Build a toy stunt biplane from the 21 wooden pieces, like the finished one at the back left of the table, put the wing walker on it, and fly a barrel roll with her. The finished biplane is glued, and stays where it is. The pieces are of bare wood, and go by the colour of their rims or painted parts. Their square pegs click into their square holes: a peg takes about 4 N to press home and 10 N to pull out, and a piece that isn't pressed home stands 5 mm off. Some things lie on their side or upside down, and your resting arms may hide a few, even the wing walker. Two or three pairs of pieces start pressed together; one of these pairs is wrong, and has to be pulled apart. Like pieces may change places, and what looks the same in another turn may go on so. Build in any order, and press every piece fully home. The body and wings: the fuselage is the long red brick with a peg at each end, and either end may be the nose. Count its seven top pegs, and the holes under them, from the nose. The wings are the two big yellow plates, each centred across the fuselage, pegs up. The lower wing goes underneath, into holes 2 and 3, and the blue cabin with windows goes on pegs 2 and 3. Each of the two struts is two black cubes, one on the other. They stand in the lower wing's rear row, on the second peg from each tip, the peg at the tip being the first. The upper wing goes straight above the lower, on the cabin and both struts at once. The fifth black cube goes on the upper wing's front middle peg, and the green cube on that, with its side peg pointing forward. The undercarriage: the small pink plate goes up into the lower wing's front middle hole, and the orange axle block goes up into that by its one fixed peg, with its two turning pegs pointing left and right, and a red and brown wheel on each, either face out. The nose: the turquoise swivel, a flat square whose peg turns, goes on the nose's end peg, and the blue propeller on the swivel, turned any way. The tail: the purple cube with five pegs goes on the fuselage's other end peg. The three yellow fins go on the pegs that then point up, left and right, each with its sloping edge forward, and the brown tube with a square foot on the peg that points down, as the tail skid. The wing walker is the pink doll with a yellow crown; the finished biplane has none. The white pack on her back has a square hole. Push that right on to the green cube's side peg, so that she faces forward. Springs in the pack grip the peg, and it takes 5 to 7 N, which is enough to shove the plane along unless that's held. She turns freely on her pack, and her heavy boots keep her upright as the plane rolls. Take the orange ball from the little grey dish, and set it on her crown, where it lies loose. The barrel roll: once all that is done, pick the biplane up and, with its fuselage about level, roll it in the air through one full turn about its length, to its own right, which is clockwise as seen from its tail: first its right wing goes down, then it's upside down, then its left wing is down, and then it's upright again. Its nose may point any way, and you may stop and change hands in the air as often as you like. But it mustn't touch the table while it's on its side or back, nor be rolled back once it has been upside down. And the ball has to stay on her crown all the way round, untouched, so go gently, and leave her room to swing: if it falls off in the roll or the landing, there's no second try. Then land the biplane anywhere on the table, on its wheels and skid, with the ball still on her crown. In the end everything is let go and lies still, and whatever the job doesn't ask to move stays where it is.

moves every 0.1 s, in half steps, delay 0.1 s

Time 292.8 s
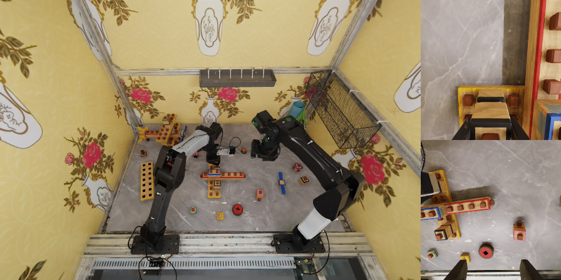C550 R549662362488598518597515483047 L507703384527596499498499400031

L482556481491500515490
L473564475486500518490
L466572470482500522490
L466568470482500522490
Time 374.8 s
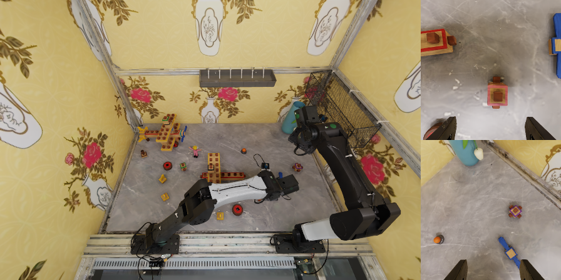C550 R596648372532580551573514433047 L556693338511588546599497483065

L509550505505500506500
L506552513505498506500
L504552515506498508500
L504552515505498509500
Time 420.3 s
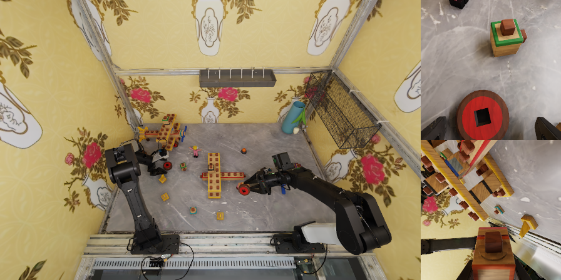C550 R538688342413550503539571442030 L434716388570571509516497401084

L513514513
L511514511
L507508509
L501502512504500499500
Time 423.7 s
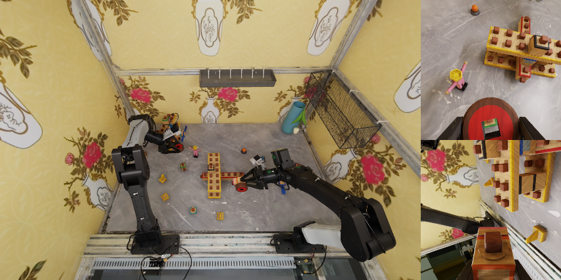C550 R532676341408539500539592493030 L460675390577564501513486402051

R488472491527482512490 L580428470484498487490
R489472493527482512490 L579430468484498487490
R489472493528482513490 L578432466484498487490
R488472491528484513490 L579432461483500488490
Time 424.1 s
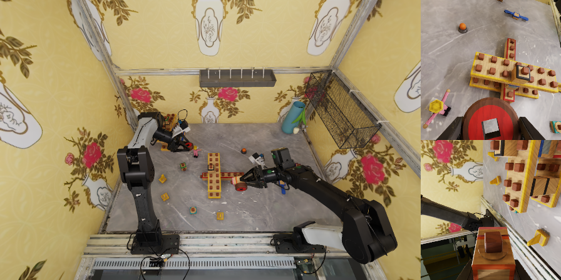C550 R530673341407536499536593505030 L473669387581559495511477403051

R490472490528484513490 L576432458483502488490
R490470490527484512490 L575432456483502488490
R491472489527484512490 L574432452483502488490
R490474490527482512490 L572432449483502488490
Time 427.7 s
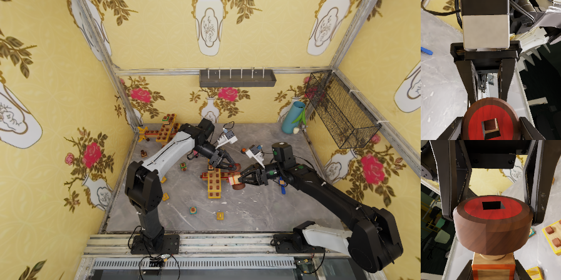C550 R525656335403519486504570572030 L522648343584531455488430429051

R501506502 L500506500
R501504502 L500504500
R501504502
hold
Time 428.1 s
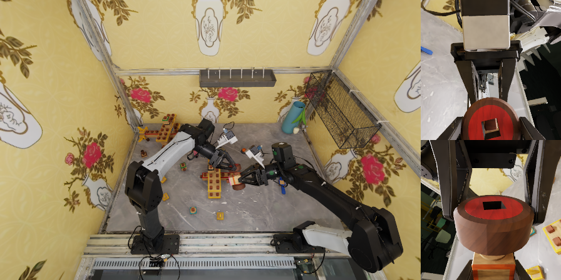C550 R525657335403519486504570571030 L522648343584531455488430430051

hold
hold
L498504501502504493490
L497504502504510486490
L500504500503510488490
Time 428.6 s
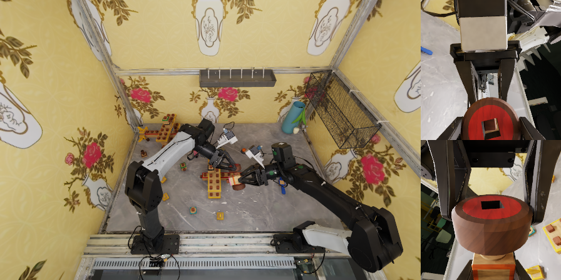C550 R525657335403519486504571571030 L522648343584531455487431429051

L503504498500508490490
L504502499498504494490
L503498500498502494490
L503498500496502495490
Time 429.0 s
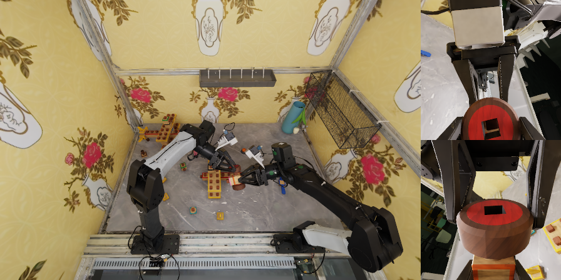C550 R525657335403519486504571571030 L522649342583530453483433428051

L503498500496502495490
L503498500496502495490
L503498500496502495490
hold
hold
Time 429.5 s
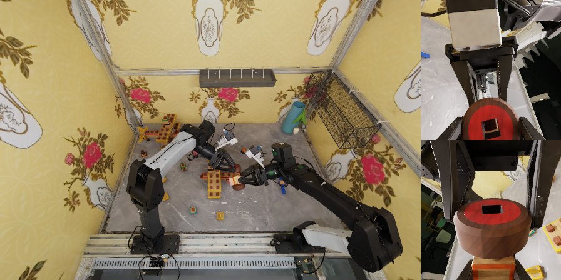C550 R525657335403519486504571571030 L522649342583529452482433428051

L501504502
L500504500
L502502499
L500502497
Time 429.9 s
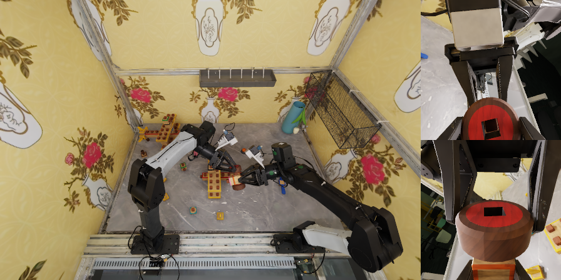C550 R525657335403519486504571571030 L522649342583527452481432429051

L500504497
L502504496
L502506496
L501506494
L501504494
L499502496
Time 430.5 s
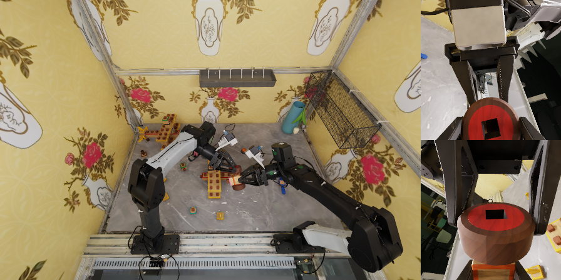C550 R525657335403520486504571570030 L522650342583526451480432429051

L499500496
L499500496
L499500496
L499500496
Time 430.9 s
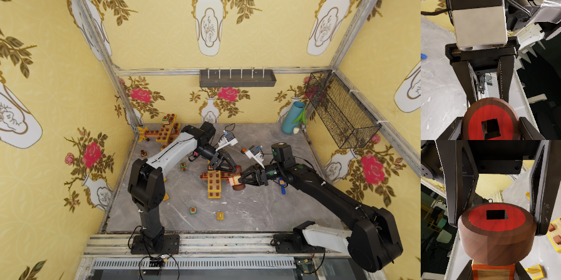C550 R525657334403520486504571570030 L523650342583526451480432430051

L498500494
L498500494
L498500494
L499500496
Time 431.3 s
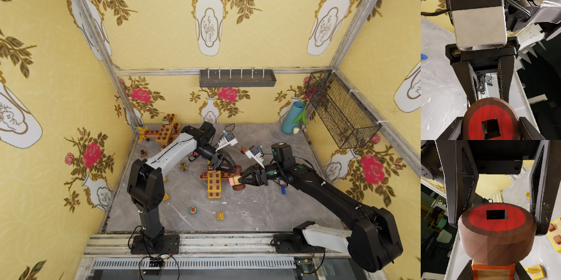C550 R525657334403520486504571570030 L523650342584526452480432429051

hold
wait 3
L496496508501498502490
L492488516
L491484520
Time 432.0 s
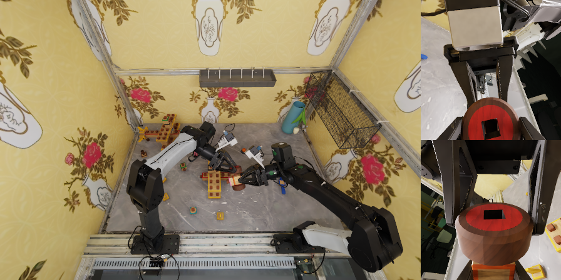C550 R525657334403519486504571571030 L522649341583527452481432429051

L491480525
L494492525
R500504497 L497504525
R500504497 L499510521
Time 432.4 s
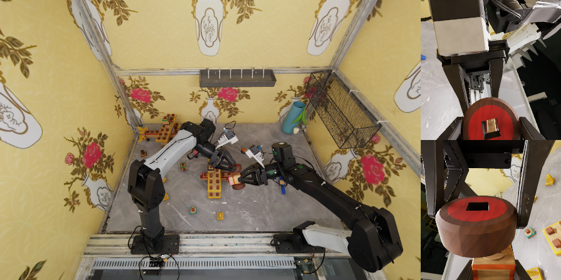C550 R525656335403519486503569572030 L522646341582528451481433429051

R500504497 L502510519
R502504499 L504510518
R502504499 L502512516
R502504499 L501506517501496494490
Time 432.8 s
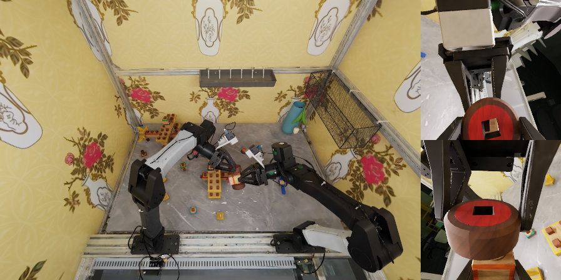C550 R525657335403519486503570572030 L522648341582529451482431429051

L501500517502496493490
L500496516502496493490
L500492516502498493490
L498490514502498493490
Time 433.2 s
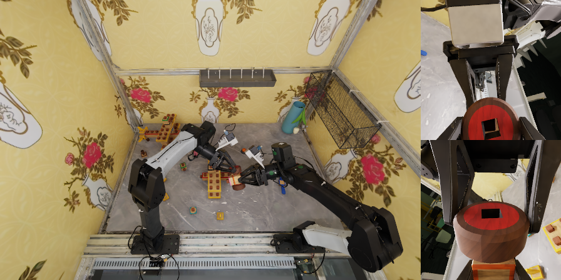C550 R525657335403520486504571571030 L522649341582529451482431430051

L498490514502498493490
L499490511502498493490
L500490510502498493490
L500490510502498493490
L501490507
L501492504
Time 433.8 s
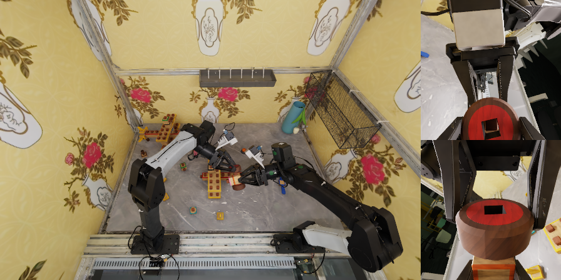C550 R525657335403520486504571571030 L522649342583528452482432429051

L501494502
L500496500
hold
hold
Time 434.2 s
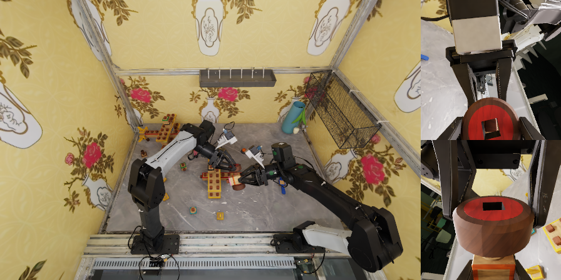C550 R525657335403520486504571571030 L522648343584527452480433429051

hold
L497502500500502497490
L496504498502504493490
L496506495501504494490
L499510493
L502512493
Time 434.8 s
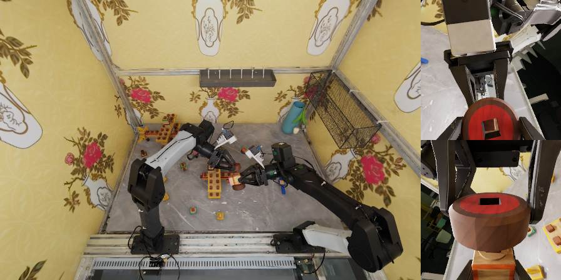C550 R525657335403520486504571571030 L522647343584525452478435428051

L502514493
L501514494
L501516494
L502516493
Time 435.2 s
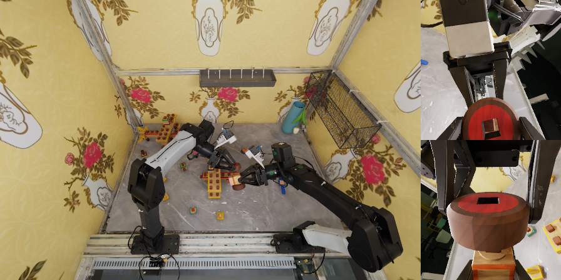C550 R525657335403520486504571571030 L522647343584524452477435428051

L502516493
L501514494
L500510497
L500508497
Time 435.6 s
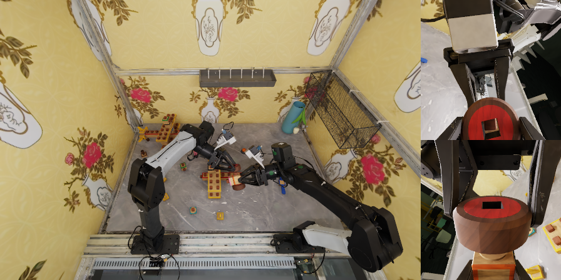C550 R525657335403520486504571571030 L522648342584524451478434429051

L502508496
L502506496
L502502496
L503500495
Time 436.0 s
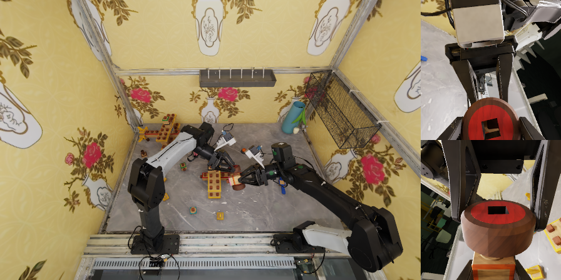C550 R525657335403520486504571571030 L522650342584524451478433429051

L502498493
L502496493
L501496492
L501494492
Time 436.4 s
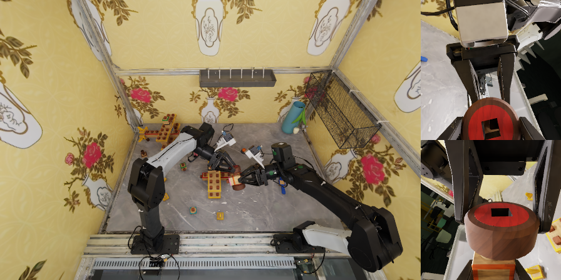C550 R525657335403520486504571571030 L522651343584524451478433429051

L501494492
L501494492
L499496493
L499496493
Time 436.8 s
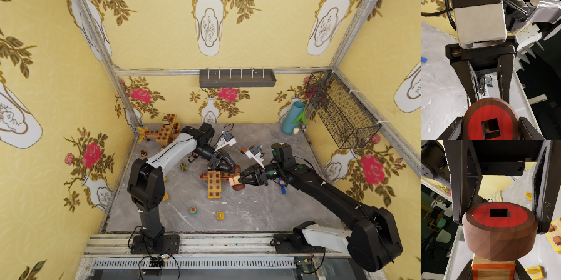C550 R525657335403519486504571571030 L522650342584523451477433429051

hold
hold
L498504501
hold
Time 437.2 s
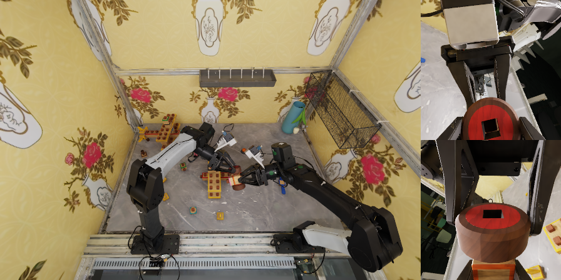C550 R525657335403519486504570571030 L522650341584524451477433429051

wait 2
R499484511511504504490 L503524485497502510490
R499468524521506507490 L505546468494504518490
R499456531530506509490 L504554466492504522490
R500444538539508510490 L502560468488504527490
R501446540539510510490 L502556473488504527490
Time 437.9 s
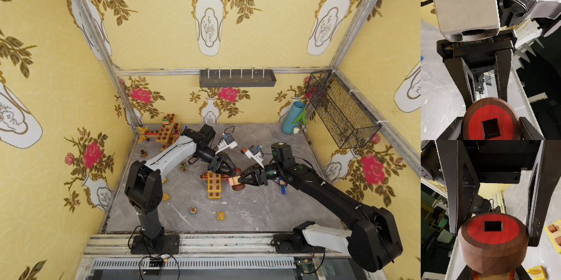C550 R524657334403519485503571570030 L522651339584524451477434429051

R501450540537510511490 L501552476488506527490
R501464530527508509490 L500534484494504518490
R501478520519506505490 L501522492496502511490
R501488514512504503490 L500514497498502507490
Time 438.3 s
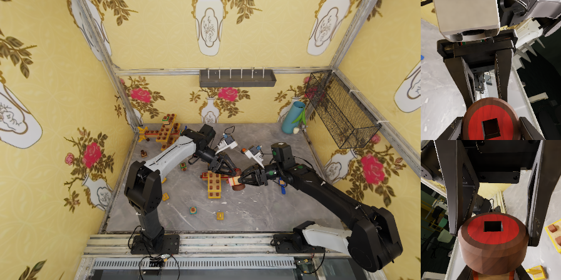C550 R525657334403519485503571570030 L522651339583525451478434429051

R500496510508502501490 L501508502500500503490
R500496510508502501490 L501508502
R501502504503502500490 L501502504500500500490
R501506502499500498490 L502496506502500499490
R503512498496500498490 L502492509502500496490
R502516493492500496490 L501486512505498493490
R503520490489498496490 L501482514505498491490
R504522489488498494490 L501480514505498491490
R504520489489498496490 L501482512505500491490
R503518490489498496490 L502484509504500492490
R504518489489498496490 L502484509504500492490
R504518489489498496490 L503484510505500491490
R503518490489498496490 L503482510505500491490
R503518490489498496490 L503484510505500491490
R503518490489498496490 L503484510505500491490
R503516490489500496490 L502482509503500490490
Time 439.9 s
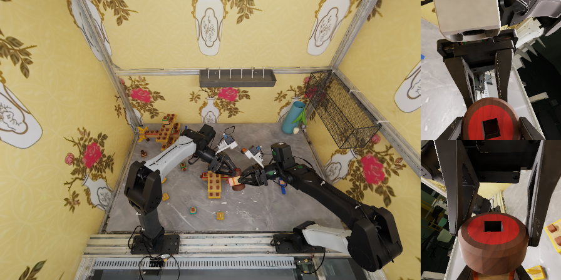C550 R524657334403519485503571571030 L522651339583526451478434428051

R503516490489500496490 L502482509503500490490
R504514492489500496490 L502484509503500490490
R504514492489500496490 L502484509501500492490
R504514492490500497490 L502484509501500492490
R502514493492500496490 L502484509501500492490
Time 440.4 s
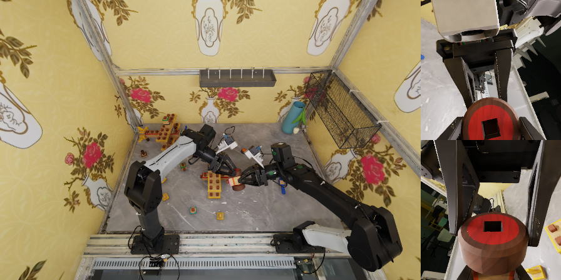C550 R525657334403519485503571571030 L523651339583526451478434428051

R502514493492500496490 L499484506501500492490
R501514492492500496490 L498486504499500493490
R501514492489500496490 L498486504499500493490
R500514490489500496490 L500486503
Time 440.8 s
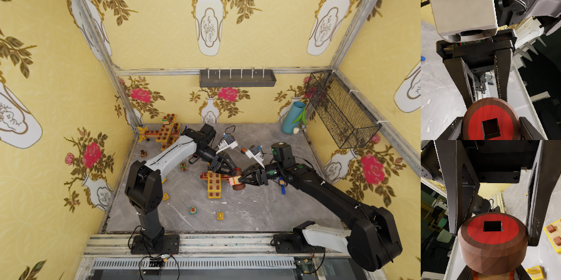C550 R525657335403519485503571571030 L523651340583526451477435427051

R500516490489500496490 L500488503
R501516489489500496490 L500490503
R501518489489500496490 L500490503
R501518489488500494490 L500492503
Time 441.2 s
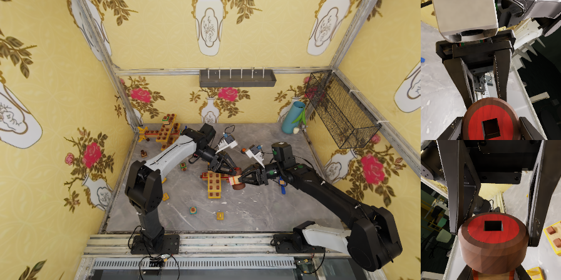C550 R525656335403518485502570572030 L523650340584524451476435428051

R501520489488500494490 L501494502
R501522489487500493490 L500496500
R503522488485500494490
R503522488485500494490
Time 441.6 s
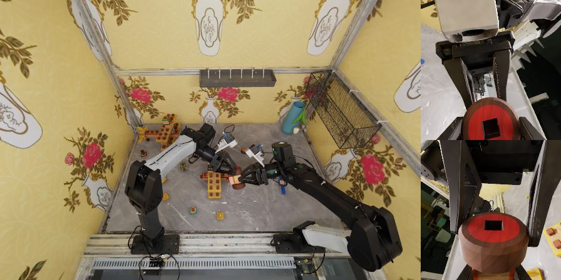C550 R525656335403518485502569572030 L523650340584523451476435428051

R501512494492500496490 L500498500500500500517
R500500500500500500490 L500500500500500500517
L500500500500500500516
R496486508511500504490 L500534487498502517500
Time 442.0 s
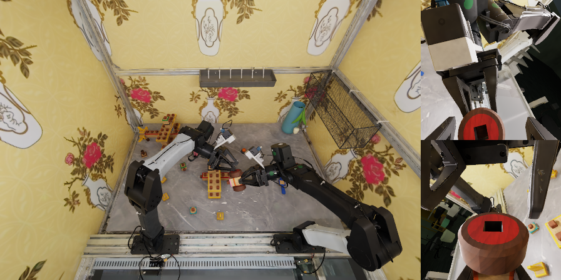C550 R525659333403520484505575566030 L522642344587513452468441426067

R511454524520506509490 L493554488497502528500
R527430537523514513490 L483554498500500528500
R532418541524514514490 L479550509501500527500
R540396537528514516490 L478554517508500527500
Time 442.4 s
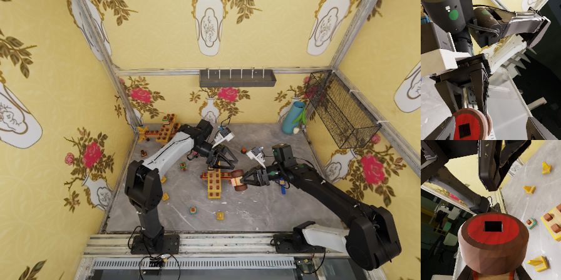C550 R529658337403520490509577563030 L521641342586513451467441427067

R544384529529514518490 L474558525511498527500
R551382526531516516490 L473558527515500529500
R537404514528510513490 L478558517512500528500
R536406507527508512490 L482562504508502539500
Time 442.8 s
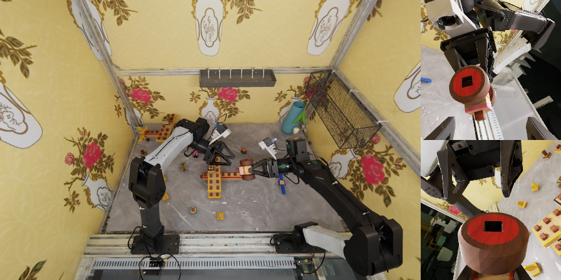C550 R537647342401516501513576564030 L518640347587515454468446422067

R542404505526510513490 L487568490504502550500
R553392506528516513490 L489568486503502559500
R538406500531510511490 L489564489501502553500
R534404491530508509490 L487562487500498558522
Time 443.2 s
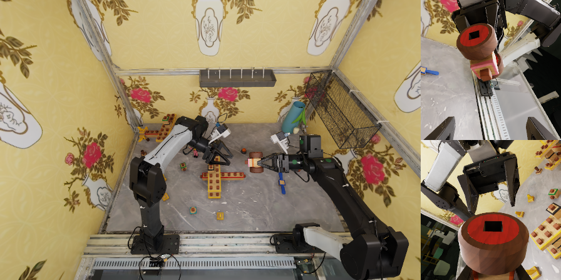C550 R544640344401513510516576563030 L518642347586524455473445421067

R540404489527512509490 L485562484500496564522
R541406491526512507490 L485560484500496561512
R536408484528512506490 L480556485501490566500
R528414480528508506490 L476552486502486570500
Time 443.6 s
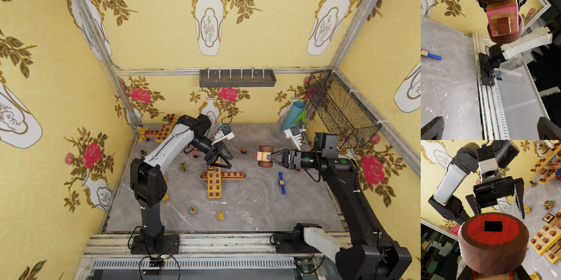C550 R551630343402509519519575563030 L518645346581538455485440421088

R519438482525504503490 L471548490505480575500
R509450485524500501490 L469544494508474575500
R500458490524496499490 L466550499508468575500
R499466496524496499490 L462556507509464572500
